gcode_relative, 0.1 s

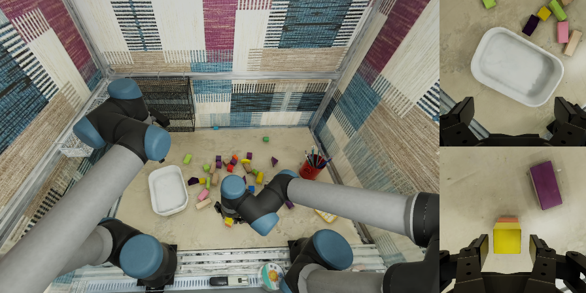R 148 10 76, -1 -1 -100, -47 -88 1, 44. L 322 298 307, -1 -1 -100, -68 -74 1, 85. Camera -114 59 877, 63 -2 -77, -3 -100 0

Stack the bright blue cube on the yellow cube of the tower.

T1 G91 G1 X0.2 Y0.1 Z4.9 A0.0 B0.0 C0.0 S43.8
